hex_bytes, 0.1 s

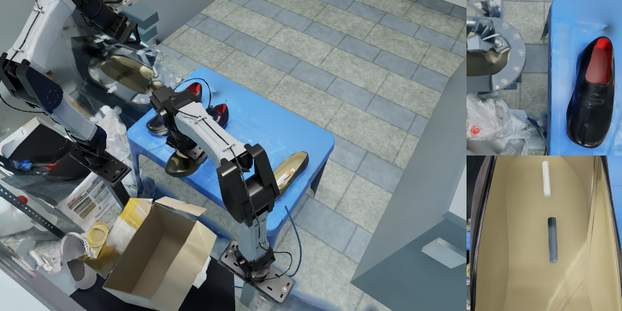R -98 780 508, 8 98 18, 81 4 -58, 71. L -307 625 822, 29 87 40, 83 -2 -56, 92. Camera 943, 2 84 54, 100 -2 0

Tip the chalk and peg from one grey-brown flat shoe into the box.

74D7CA7CF81E7B6801AAE800800800800800800000
